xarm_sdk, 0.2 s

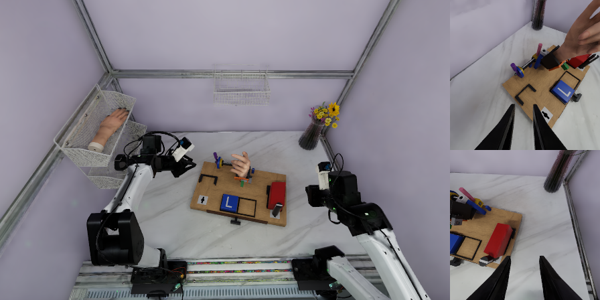R 230 -278 223, 70 1 -71, 3 -100 2, 41. L 363 194 214, 42 -70 -57, -84 -54 5, 28. Camera -119 71 883, 63 -2 -77, -2 -100 1
right.set_servo_cartesian([230.1, -277.9, 222.6, 178.4, -44.8, 3.0])
right.set_gripper_position(368)
left.set_servo_cartesian([362.8, 193.6, 213.7, 175.5, -54.9, -53.3])
left.set_gripper_position(248)

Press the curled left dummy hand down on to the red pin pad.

right.set_servo_cartesian([249.5, -277.5, 222.9, 179.7, -46.0, 16.6])
right.set_gripper_position(370)
left.set_servo_cartesian([364.7, 215.8, 212.9, 176.5, -50.3, -47.2])
left.set_gripper_position(250)
